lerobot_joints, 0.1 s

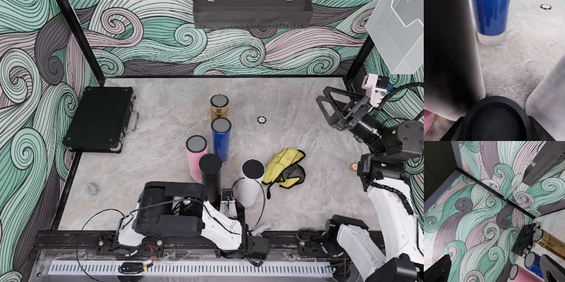R joints -11 48 33 37 -60 79, 258 -218 391, 64 74 21, 50 -19 -84, 94. L joints -94 117 56 -41 -61 -104, 125 12 30, 88 4 -48, 5 -100 0, 63. Camera -176 46 858, 55 1 -83, 1 -100 -1
{"right_j1.pos": -11.3, "right_j2.pos": 47.5, "right_j3.pos": 33.2, "right_j4.pos": 36.7, "right_j5.pos": -59.7, "right_j6.pos": 79.4, "right_grip.pos": 95, "left_j1.pos": -94.4, "left_j2.pos": 117.1, "left_j3.pos": 56.1, "left_j4.pos": -40.6, "left_j5.pos": -60.5, "left_j6.pos": -103.8, "left_grip.pos": 64}

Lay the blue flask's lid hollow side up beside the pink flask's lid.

{"right_j1.pos": -11.3, "right_j2.pos": 47.5, "right_j3.pos": 33.2, "right_j4.pos": 36.7, "right_j5.pos": -59.7, "right_j6.pos": 79.4, "right_grip.pos": 96, "left_j1.pos": -94.2, "left_j2.pos": 117.2, "left_j3.pos": 56.6, "left_j4.pos": -42.4, "left_j5.pos": -59.9, "left_j6.pos": -104.4, "left_grip.pos": 48}
